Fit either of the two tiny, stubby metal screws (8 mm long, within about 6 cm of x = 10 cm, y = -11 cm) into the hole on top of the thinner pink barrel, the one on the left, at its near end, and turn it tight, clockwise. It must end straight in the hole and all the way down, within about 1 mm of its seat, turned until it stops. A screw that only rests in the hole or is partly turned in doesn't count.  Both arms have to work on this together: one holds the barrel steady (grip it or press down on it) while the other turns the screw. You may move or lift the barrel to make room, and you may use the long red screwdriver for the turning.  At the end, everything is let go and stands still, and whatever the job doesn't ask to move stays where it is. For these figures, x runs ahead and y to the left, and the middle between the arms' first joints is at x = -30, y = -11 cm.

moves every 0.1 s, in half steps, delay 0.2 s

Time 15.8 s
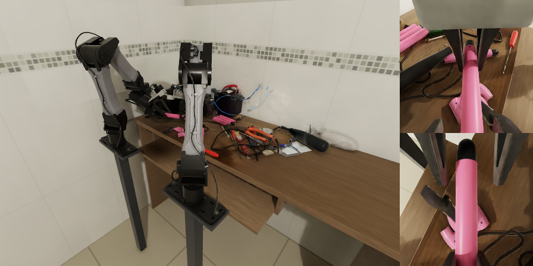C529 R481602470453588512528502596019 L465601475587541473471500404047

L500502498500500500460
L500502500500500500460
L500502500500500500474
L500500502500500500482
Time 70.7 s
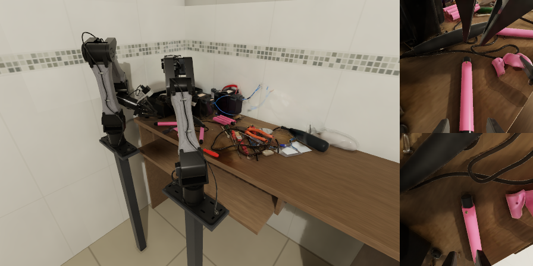C529 R473603490501598520487520403020 L447606491590544503503499400036

L500504502
L498504502
L498504500
L498504500
L498504502
L498504502
L498504502
L500504500
hold
L498504500
hold
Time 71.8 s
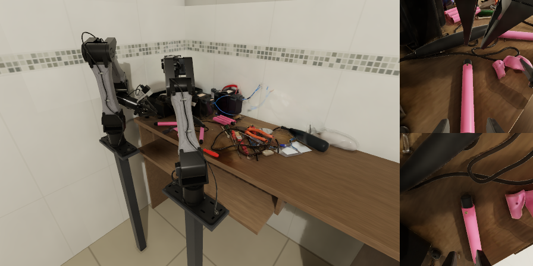C529 R473604490501598520487520403020 L447605491590543503504500400036

hold
hold
hold
hold
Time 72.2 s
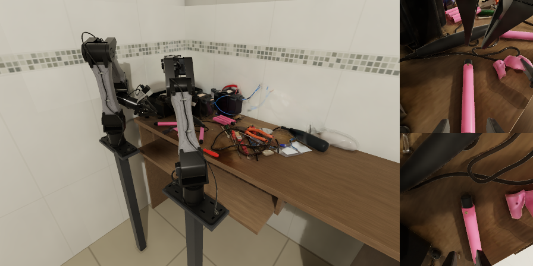C529 R473604490501598520487520403020 L447605491590543503504500400036

hold
hold
hold
hold
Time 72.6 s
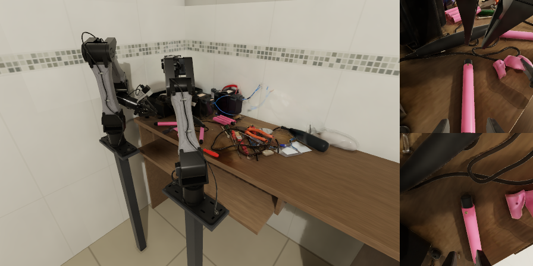C529 R473604490501598520487520403020 L447605491590543503504500400036

done
